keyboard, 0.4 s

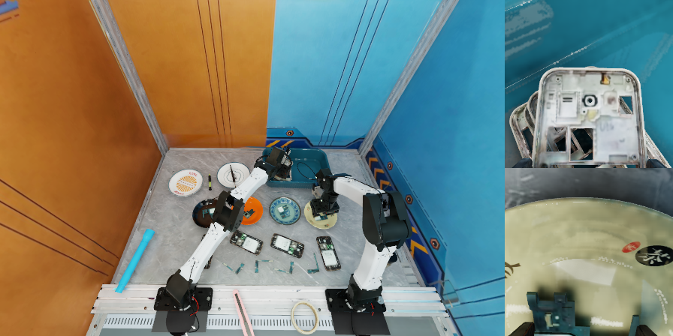R 314 853 455, 0 100 -1, 98 0 18, 58. L 157 820 706, 42 67 62, 83 0 -56, 68. Camera 874, 0 76 65, 100 0 0

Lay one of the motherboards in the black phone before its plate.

R> x6 L> r1 s1 z15
